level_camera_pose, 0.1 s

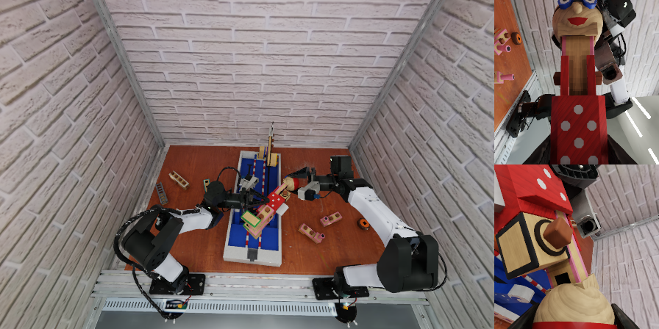R 175 636 425, -93 30 21, -15 -83 54, 59. L 74 646 342, 99 -6 -12, -7 -100 -3, 46. Camera 890, 1 78 63, 100 -1 0
R544659356407530521485417554059 L518662336599494488493400497046

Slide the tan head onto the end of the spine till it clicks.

R541659355406530518484417554018 L520661338600493493493400498000
